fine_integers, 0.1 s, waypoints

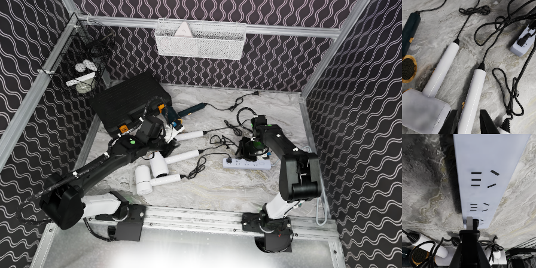R 274 -181 79, 0 44 -90, -100 -1 0, 13. L 269 94 171, 45 -53 -72, -76 -65 1, 26. Camera -163 -30 988, 51 2 -86, 7 -100 1
27410,-18077,7856,-19749,19563,4584,1281,26910,9433,17145,24106,-10938,9667,2588

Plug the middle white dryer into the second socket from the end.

27128,-18058,7933,-19824,19599,4675,0,26937,9349,17186,24100,-11000,9701,2572
